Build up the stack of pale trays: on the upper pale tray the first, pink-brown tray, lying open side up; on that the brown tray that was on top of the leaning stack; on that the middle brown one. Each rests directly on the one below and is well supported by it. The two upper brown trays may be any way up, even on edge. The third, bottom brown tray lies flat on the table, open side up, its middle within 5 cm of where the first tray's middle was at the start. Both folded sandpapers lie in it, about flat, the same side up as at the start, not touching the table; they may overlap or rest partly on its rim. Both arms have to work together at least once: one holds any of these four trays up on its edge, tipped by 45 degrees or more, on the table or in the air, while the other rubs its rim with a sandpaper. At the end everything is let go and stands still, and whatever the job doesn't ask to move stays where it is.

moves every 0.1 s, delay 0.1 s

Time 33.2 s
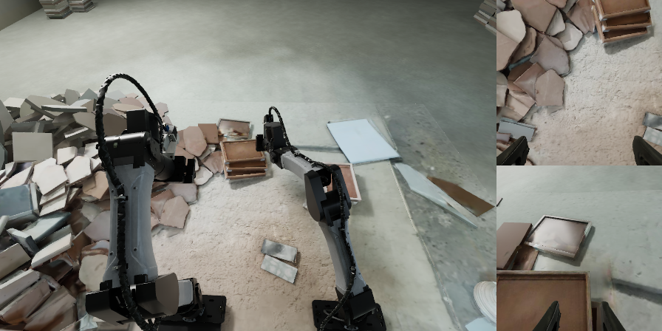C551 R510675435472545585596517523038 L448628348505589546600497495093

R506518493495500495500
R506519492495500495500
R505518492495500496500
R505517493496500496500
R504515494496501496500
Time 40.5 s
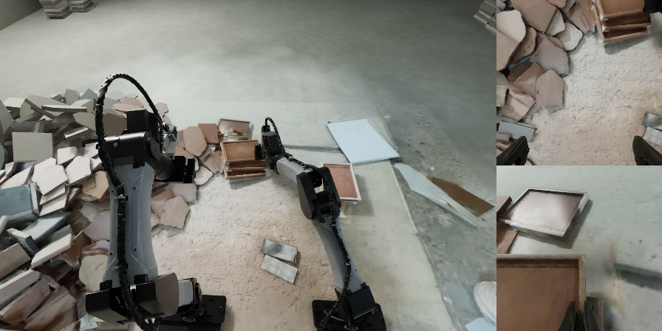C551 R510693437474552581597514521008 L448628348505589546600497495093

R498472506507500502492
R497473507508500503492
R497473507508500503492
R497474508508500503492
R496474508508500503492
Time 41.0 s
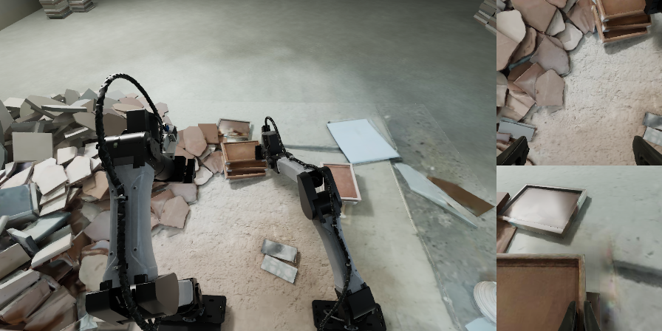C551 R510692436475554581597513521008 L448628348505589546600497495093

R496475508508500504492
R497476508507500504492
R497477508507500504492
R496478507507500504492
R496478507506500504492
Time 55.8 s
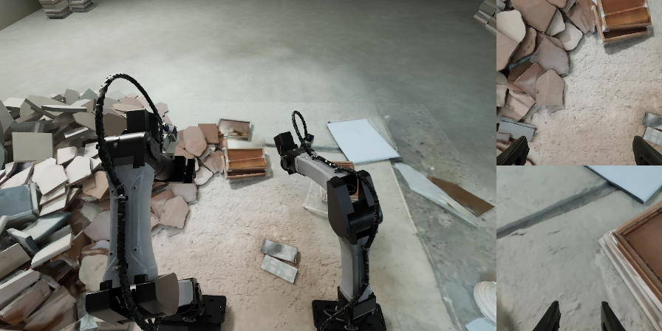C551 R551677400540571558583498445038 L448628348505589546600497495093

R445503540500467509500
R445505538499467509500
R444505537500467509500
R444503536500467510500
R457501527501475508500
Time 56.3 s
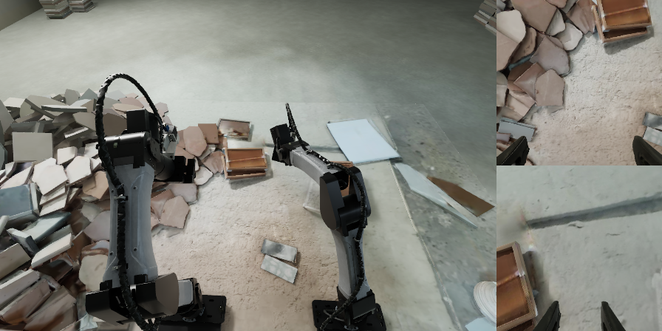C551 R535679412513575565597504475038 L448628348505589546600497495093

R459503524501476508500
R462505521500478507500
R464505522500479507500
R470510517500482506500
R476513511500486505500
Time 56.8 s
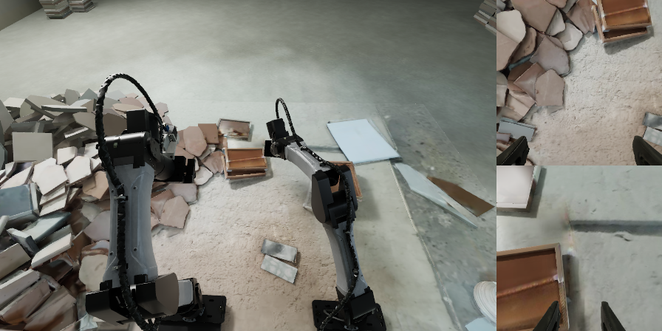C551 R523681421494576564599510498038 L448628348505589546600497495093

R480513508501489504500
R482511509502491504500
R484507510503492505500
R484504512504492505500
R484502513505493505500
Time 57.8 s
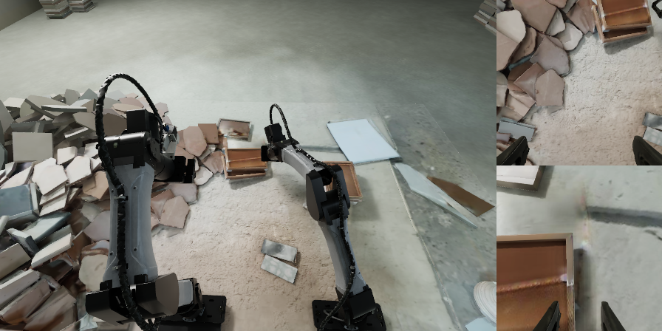C551 R519690421487579559599511508038 L448628348505589546600497495093

R488494511505495505500
R488494511505495505500
R488494510505496505500
R490496509504496504500
R493497506503498503500
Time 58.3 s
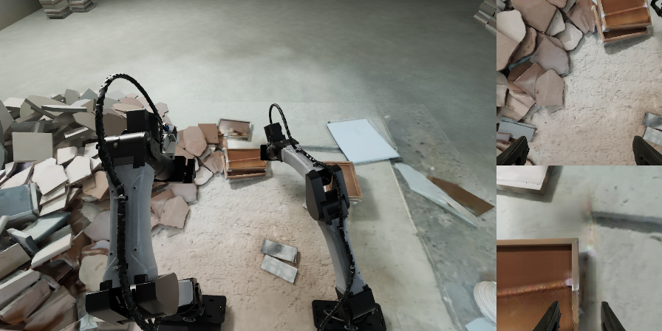C551 R517690423483578561599513510038 L448628348505589546600497495093

R496498504502499502500
R498499501
hold
hold
R502502499
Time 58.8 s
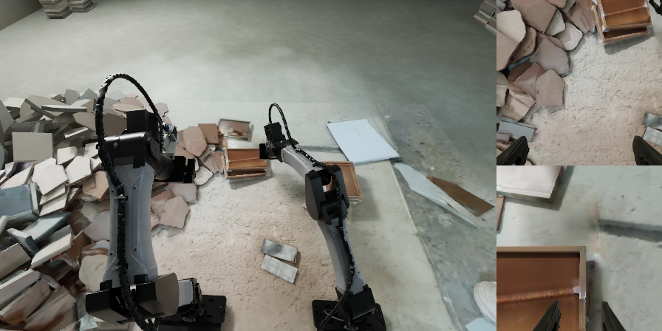C551 R516689424480575563598515513038 L448628348505589546600497495093

R502502499
R501502499
R501502498
R501502498
R501502498
R501501498
R501502498
R501501498
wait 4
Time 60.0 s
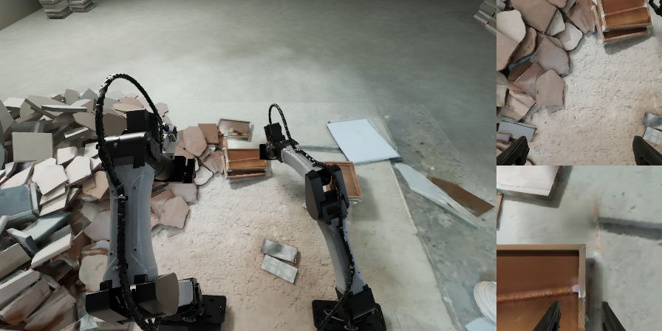C551 R516689424481576562598515513038 L448628348505589546600497495093

R500504502501500499500
R500509503503500498500
R499514504503500497500
R500517505504501497500
R500515507504501498500
R499516506504501498500
R498516505503500498500
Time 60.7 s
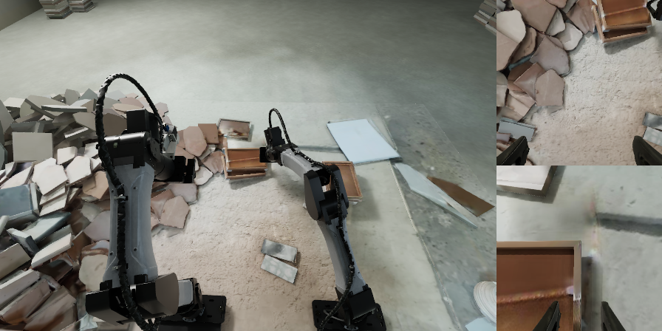C551 R516694424482575563598514512038 L448628348505589546600497495093

R498512504
R497511504
R497512503
R497514502
R497516501
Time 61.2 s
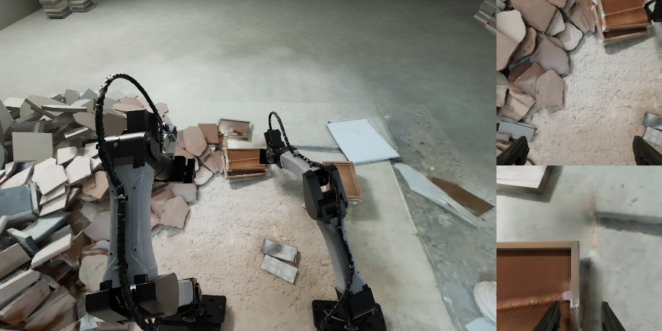C551 R516696425482574565598514512038 L448628348505589546600497495093

R497513502
R497510502
R498510501
R498510500
R498510500
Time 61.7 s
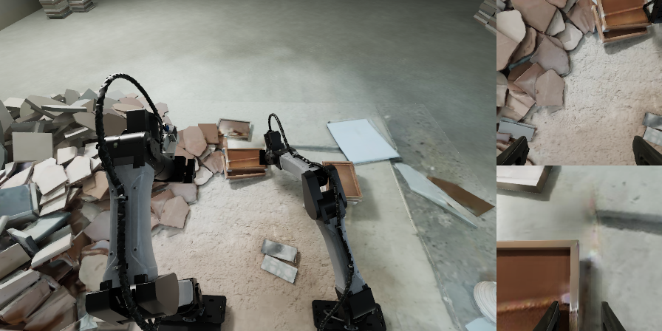C551 R516698425482574565598514512038 L448628348505589546600497495093

R498510500
R498509499
R499510498
R499510497
R500509496497499499500
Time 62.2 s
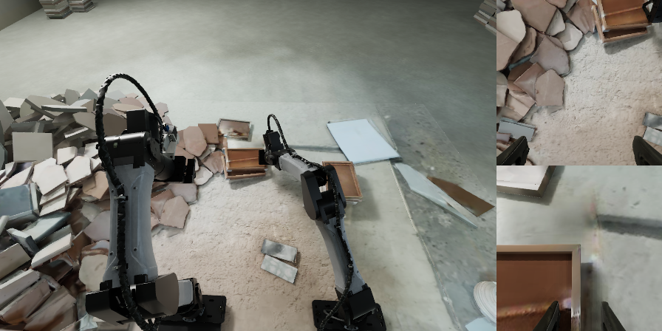C551 R516698426483572567598513512038 L448628348505589546600497495093

R500509496497500499500
R500509496496500499500
R500507496496500499461
R501505495496500499461
R503505494496500499484
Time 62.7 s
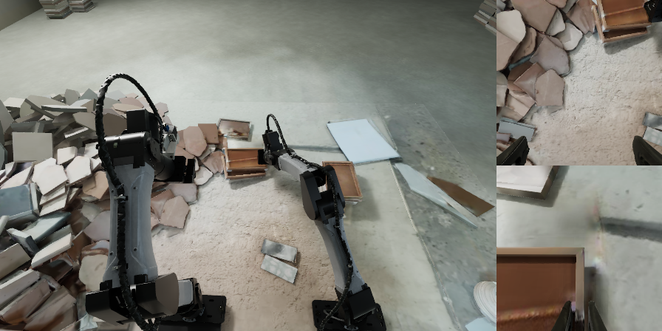C551 R514697427482571568598513513012 L448628348505589546600497495093

R505506494496500499492
R505506494496500499492
R505506494496500499492
R505504494496500499492
R505502494496500499492
R505497496497500499492
R504492497499500500492
R503486499500500500492
R503480500501500500492
R503475501
R503469501
R503469501
R502470503
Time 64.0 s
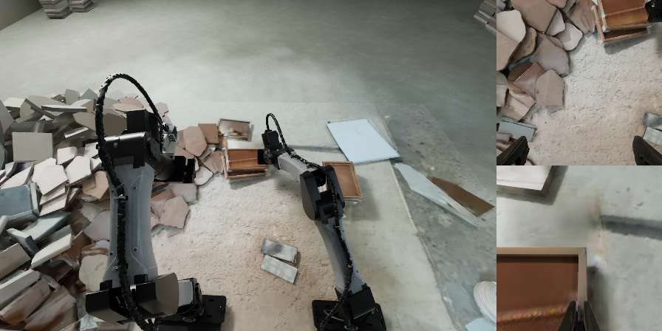C551 R515697426483573566598512512008 L448628348505589546600497495093

R501471504504500501492
R501471505504500501492
R501471505505500501492
R501471505505500501492
R501471505505500501492
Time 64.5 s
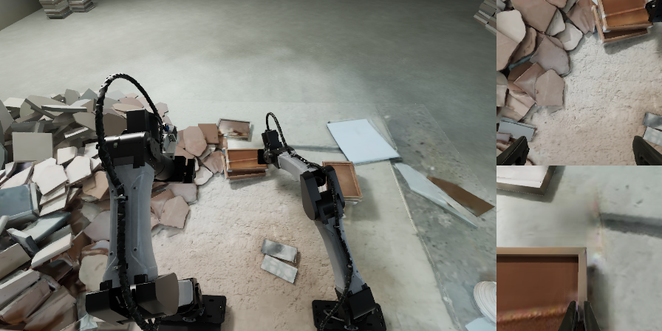C551 R515697426483574565599512512008 L448628348505589546600497495093

R501472505505500501492
R501473505505500501492
R500474505505500502492
R498475507505500503492
R496477508506500504492
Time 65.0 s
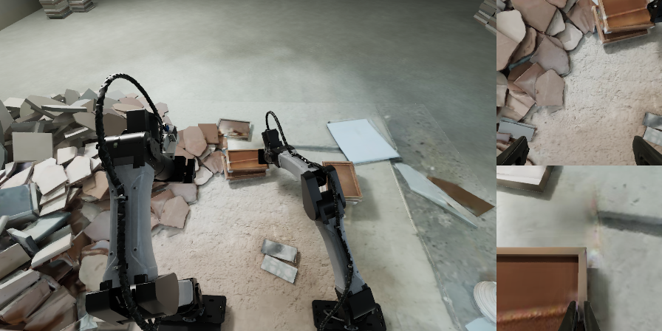C551 R516696425485575564599510512008 L448628348505589546600497495093

R495479509506500504492
R494480510507500504492
R495480509506501504492
R495481509506501504492
R495476509506501504492
R496470509506501504492
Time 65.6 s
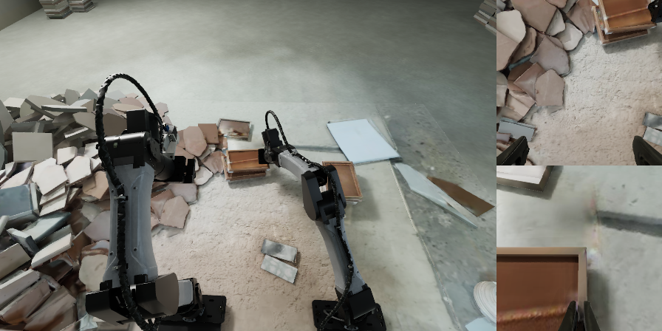C551 R516695424485576564599509513008 L448628348505589546600497495093

R496464508506501504492
R497461506505501504492
R497468505505501504492
R497476505504501504492
R497485504503501503492
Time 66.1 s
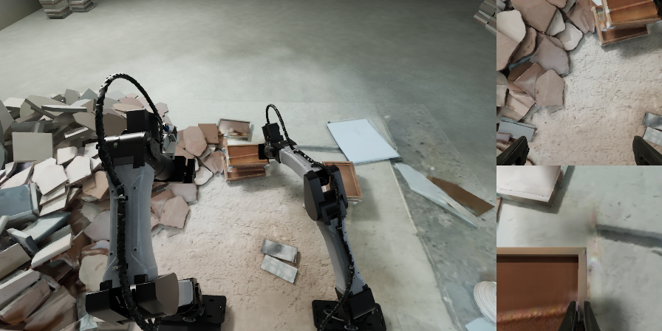C551 R516687425484574566599509513008 L448628348505589546600497495093

R497491504502501503492
R497493504502501503492
R497492505503501503492
R497491505503501503492
R497492505503501503492
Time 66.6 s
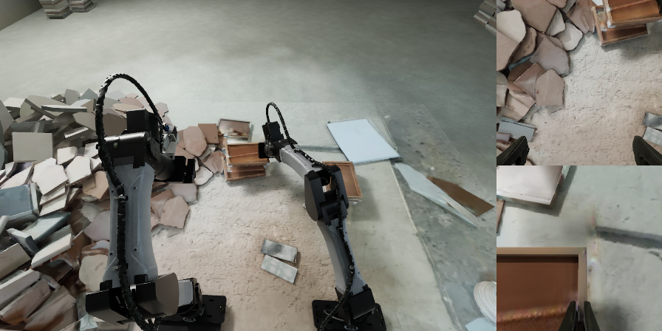C551 R516686425484574566599509513008 L448628348505589546600497495093

R497493505503500503492
R497495504502500502492
R498496503
R498497502
hold
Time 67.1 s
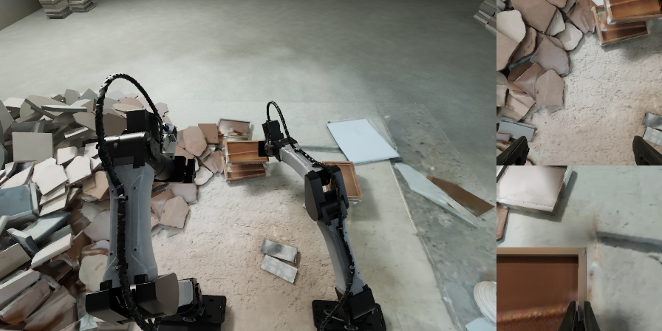C551 R515684426484572567599511512008 L448628348505589546600497495093

R499502499
R500503499
R500503499
R508487494500504500492
R515471488499508500492
R526470479499515499492
R536474472498521499492
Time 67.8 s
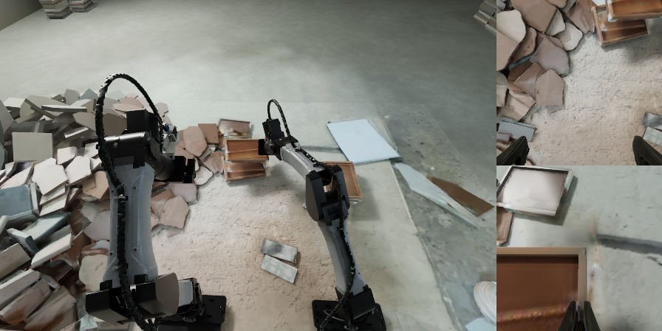C551 R516680426484571568599513510008 L448628348505589546600497495093

R535489474497519498492
R538503474496522497492
R542516472494524496492
R538521475493521495492
R541516474494523495492
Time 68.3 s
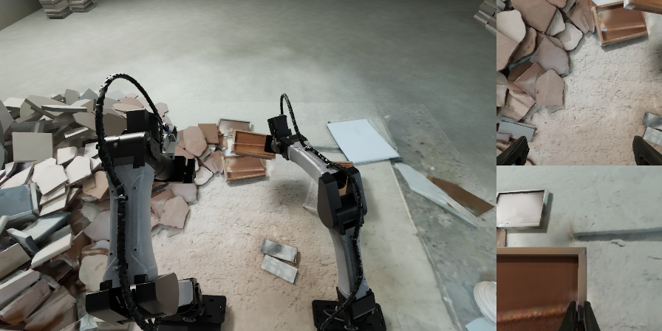C551 R525671417497571571598515489008 L448628348505589546600497495093

R545509473496526496492
R540506476497522496492
R544503474497524495492
R547505472497527495492
R540509475496523494492
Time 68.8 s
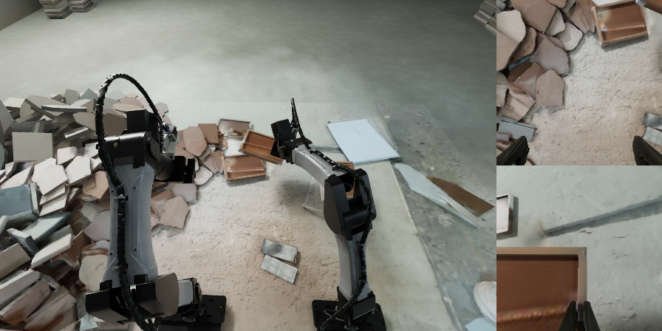C551 R535671410512572568593515467008 L448628348505589546600497495093

R545512470494525493492
R549512467494527493492
R543513470494522493492
R548511467494525492492
R550509466494527491492
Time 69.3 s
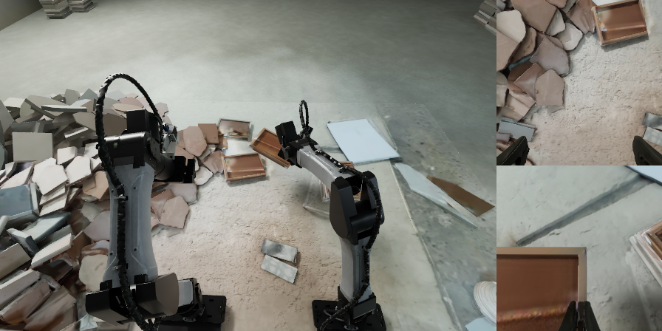C551 R545670403526574562583516446008 L448628348505589546600497495093

R555508460493531491492
R559508456492533490492
R562508453492534489492
R563508451491534488492
R551507459491526487492
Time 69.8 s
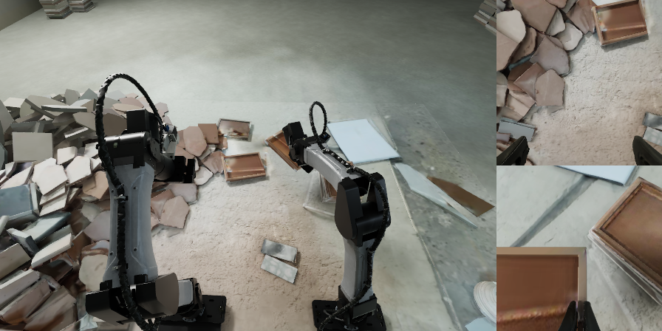C551 R558670395540577549561517423008 L448628348505589546600497495093

R550505458491526487492
R551504456490526487492
R545502461491521486492
R550499459490523485492
R554497456490524485492
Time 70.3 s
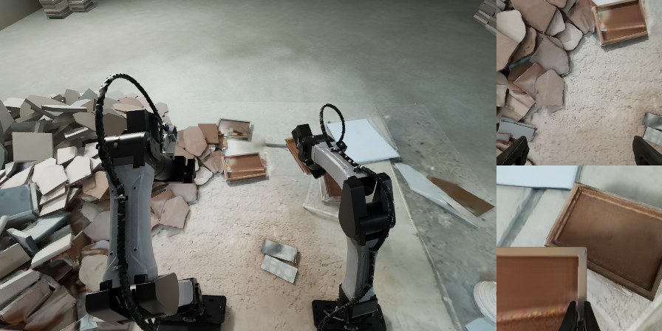C551 R569672387550580534538516409008 L448628348505589546600497495093

R547496459490520485492
R551495457489522484492
R552495454488523484492
R547496456487519484492
R545505457486517483492
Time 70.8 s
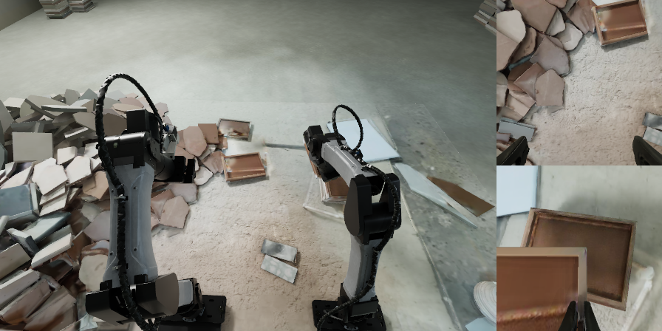C551 R580673379554582519513515402008 L448628348505589546600497495093

R541512460486513483492
R537517461485511483492
R533518462483508483492
R529517466484506483492
R525517471484503483492
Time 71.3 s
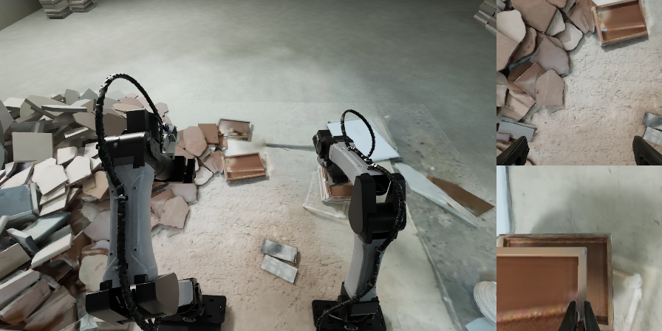C551 R587676374556582511497515401008 L448628348505589546600497495093

R522517472484501483492
R522517472483501483492
R522517472482501483492
R522517472482500483492
R522519471482500483492
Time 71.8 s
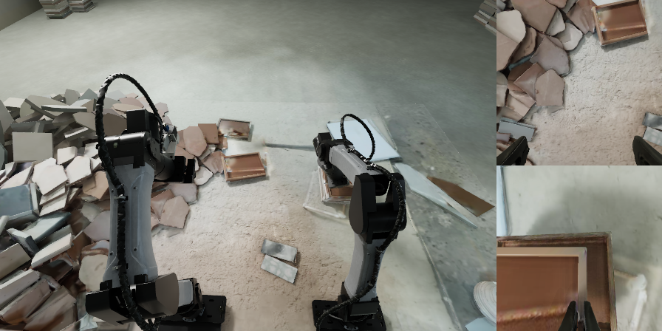C551 R588679375556582512495518402008 L448628348505589546600497495093

R522522470481500483492
R522519469480500483492
R522515471480500483492
R522514471480500483492
R522514470480500483492
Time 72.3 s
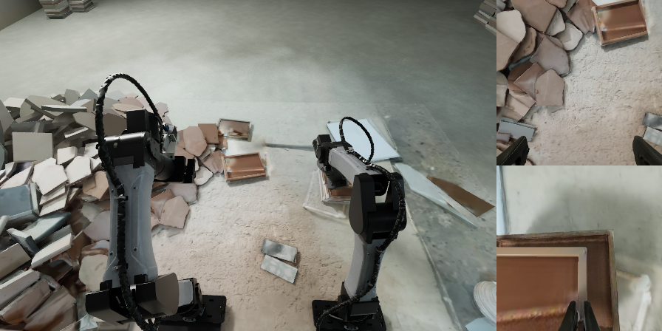C551 R588681375556582512495518402008 L448628348505589546600497495093

R522514470480500483492
R522514470480500483492
R521512471481500484492
R519507474483500485492
R517498479487500487492
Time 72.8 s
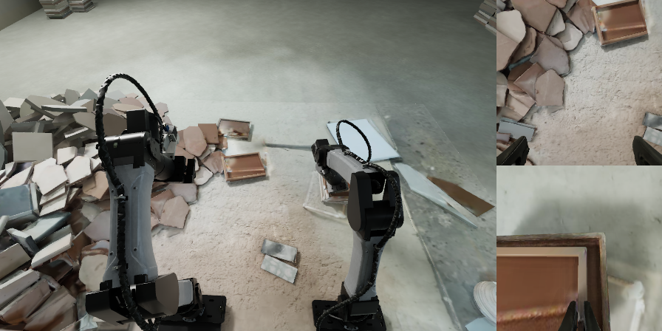C551 R589686371560580506495511401008 L448628348505589546600497495093

R514493485491500490492
R511492489494500492492
R509493493496499493492
R506494495497499495492
R506495495497500495492
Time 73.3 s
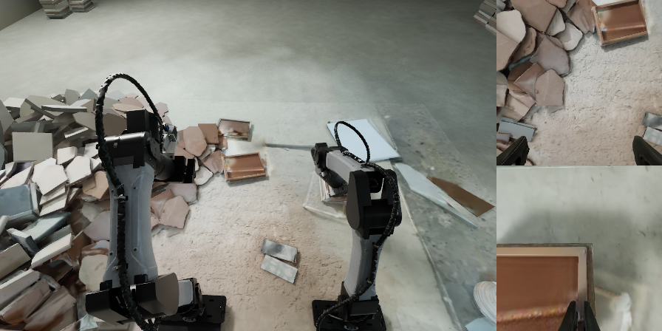C551 R592686369565576501496505400008 L448628348505589546600497495093

R505495495498500496492
R504496497
hold
R497501504503500502492
R495502506503500503492
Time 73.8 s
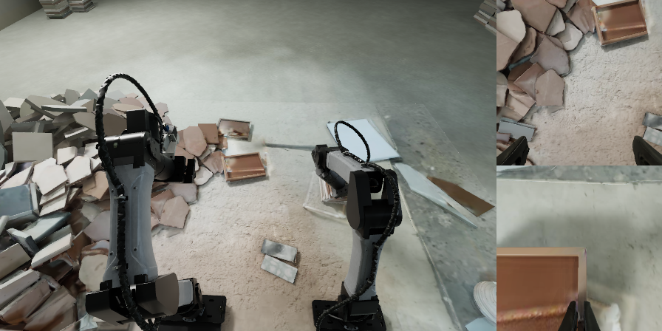C551 R594684366569572497497500400008 L448628348505589546600497495093

R495502505503500503492
R494503506503500504492
R492505507503500505492
R491507507502500506492
R491507506502500506492
R492506505501500505492
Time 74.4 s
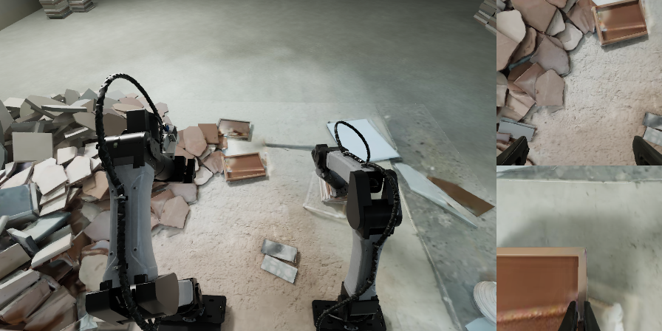C551 R594684367569572498496501400008 L448628348505589546600497495093

R493506505501500505492
R494505505501501505492
R494505504501501504492
R494505505501500504492
R495503504502501504492
R496501504502501503492
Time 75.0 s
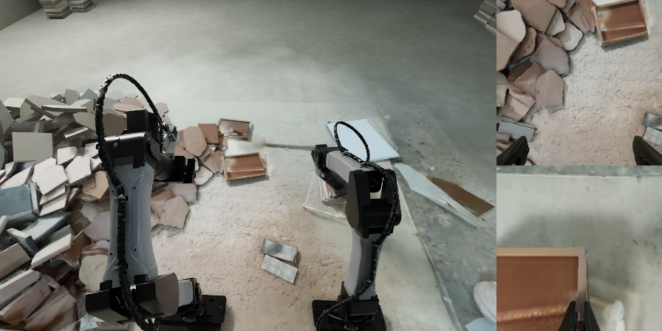C551 R594686367567574498496501400008 L448628348505589546600497495093

R497501503
R498501501
hold
hold
hold
R499501499500500500540 L500500500500500500460
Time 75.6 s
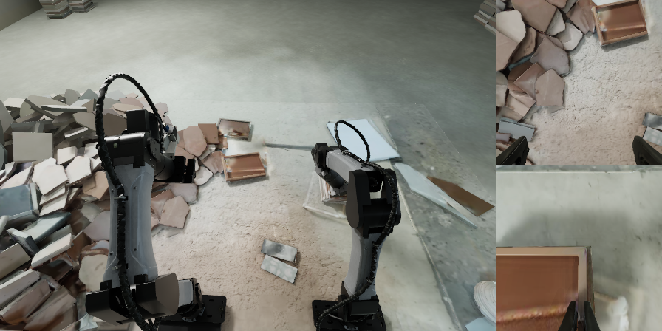C551 R593685368566575499495503400008 L448628348505589546600497495093

R499502499499500500540 L500500500500500500460
R499502497497499501540 L500500500500500500464
R499506490493498501515 L500500500500500500485
R499507489493497501509 L500500500500500500492
R499507489493497501500
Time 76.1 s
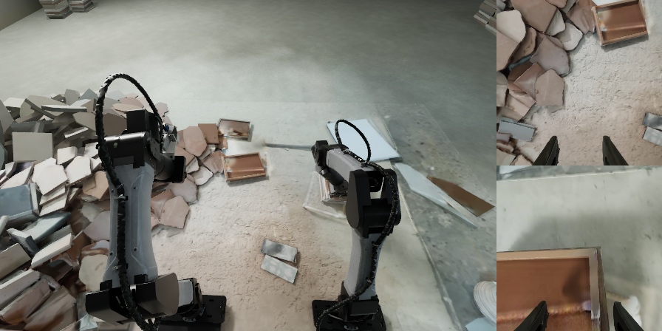C551 R593684371567575503493509401060 L448628348505589546600497495040

R499506490493498501500
R498503494495498501500
R498502496497499501500
R498496498
R498490499
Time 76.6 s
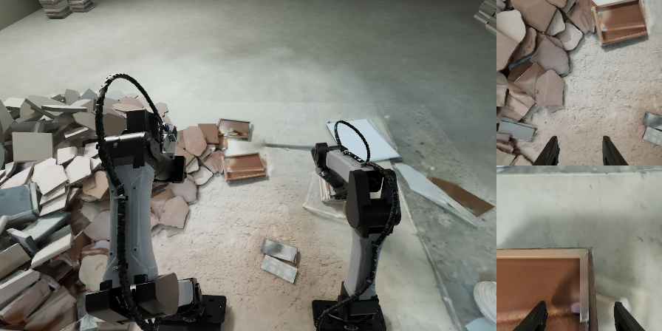C551 R593685368567574499495504400061 L448628348505589546600497495040

R499481500
R498473502
R495461500502497501500
R492453496502494502500
R491455493501493502500
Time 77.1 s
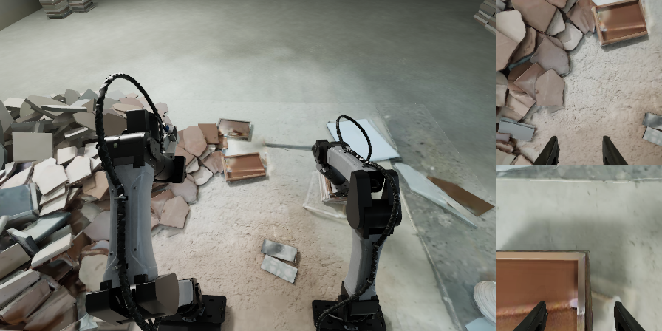C551 R593679368567574499497501400061 L448628348505589546600497495040

R486465488500487502500
R481478482498481501500
R476489477496476501500
R475493481497474502500
R476496487499474502500
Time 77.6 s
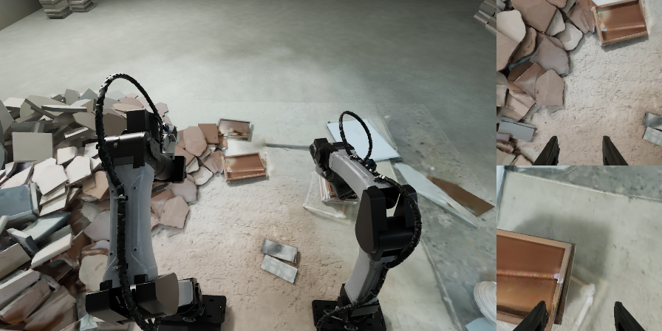C551 R586668359565575509518496402061 L448628348505589546600497495040

R477497489500474503500
R477499490500473503500
R477498492500473503500
R477498493500472503500
R477499494499472503500
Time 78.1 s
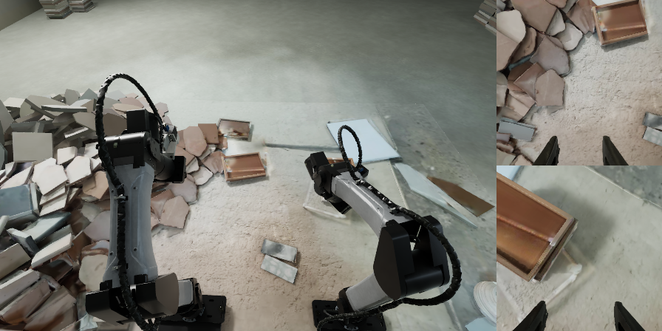C551 R578668349558577526550491414061 L448628348505589546600497495040

R477500493499472503500
R476499493499472503500
R476499493499472503500
R476499493499471504500
R476499493499471504500
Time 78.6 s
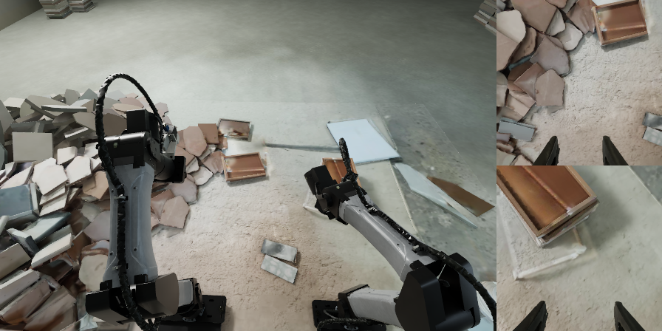C551 R571668342545580539577487437061 L448628348505589546600497495040

R475499493499471504500
R474499493499471504500
R474500493498471504500
R474500492498471504500
R474500492498471504500
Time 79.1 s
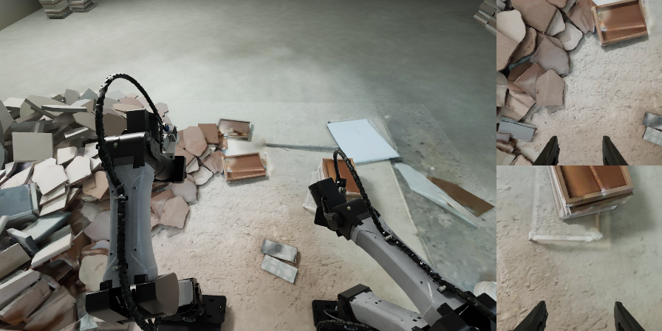C551 R565668335528583547594486468061 L448628348505589546600497495040

R474500490498471504500
R474500489498470504500
R473500487497470503500
R473500487497470503500
R474500488497473503500 L504509511500499500500
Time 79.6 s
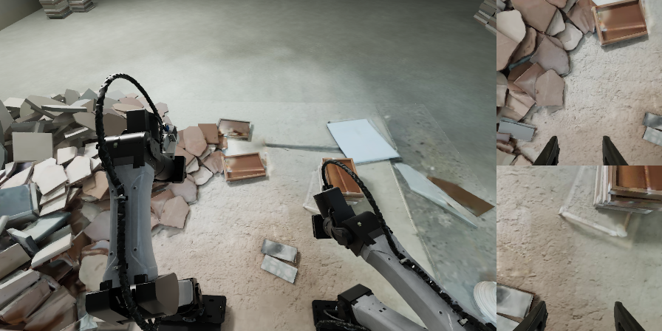C551 R558669329510586550599487503061 L448628348505589546600497495040

R477501489497476504500 L509518522500497501500
R478500490498478504500 L511527532499496501500
R482500494499484504500 L508522527499495501500
R482499494499484504500 L505520530501493502500
R482499494499484504500 L505519531502493502500
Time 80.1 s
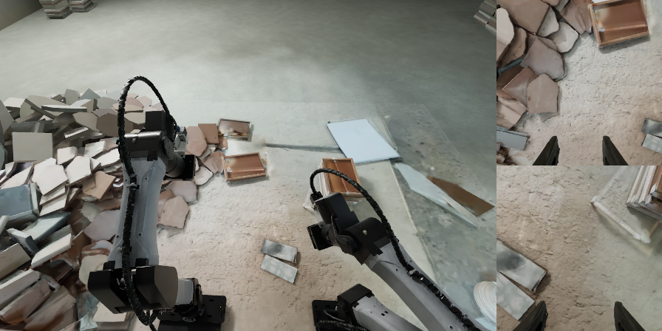C551 R552669323497589546595488529061 L451635354505590543600496495040

R480498492499482504500 L509525536502493502500
R483498495500486505500 L505521528501494502500
R482498494500486505500 L505521529501493502500
R481499492499485505500 L506520531502493502500
R479499490499482504500 L510525536502493502500
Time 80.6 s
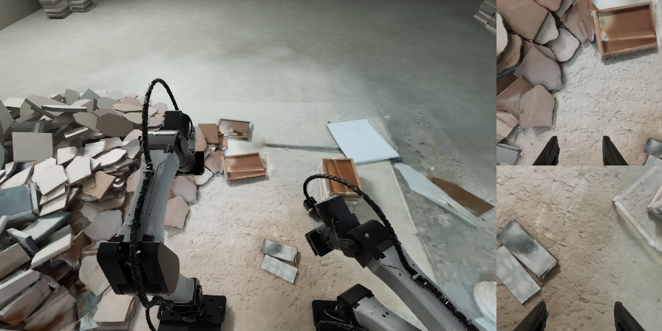C551 R549669319489590542588490546061 L455643365502590543600498500040

R483498493499486504500 L507521527501494502500
R482499493499486505500 L506522528501494502500
R481499491499485505500 L506521530501493502500
R478499489499482505500 L510526535501493503500
R481498492499486505500 L507519528501494502500
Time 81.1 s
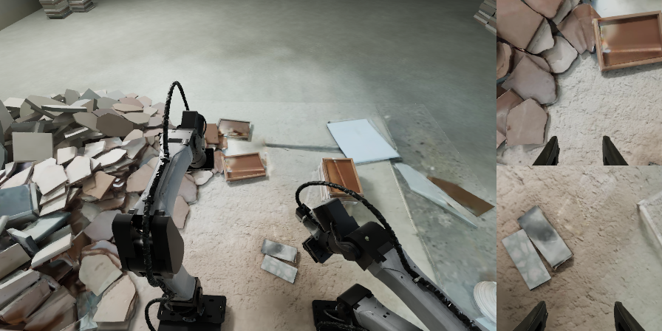C551 R545670315481591536578492562061 L459652375498591542600499505040

R481500491499486505500 L507514530503494502500
R479501490499485505500 L507510534505494502500
R477502487498483505500 L510516540505493503500
R481501491499487505500 L508514530503495502500
R481503490498487505500 L507516529503494502500
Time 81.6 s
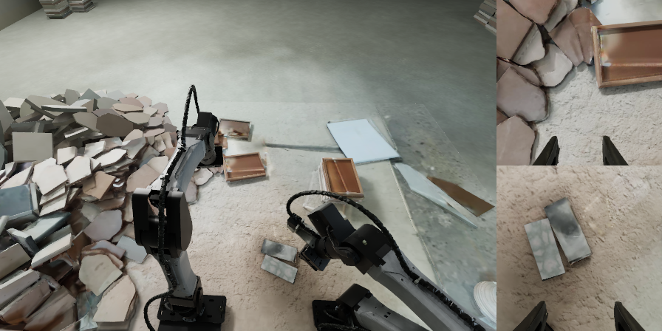C551 R540671310475592529565494575061 L463662386495592540600501509040

R479507488498486505500 L507514531503494502500
R475510485498483506500 L510518539504493503500
R479506490499487506500 L509515529503495502500
R480513495500490507500 L508519527502494502500
R480521498500492507500 L507518528502494502500
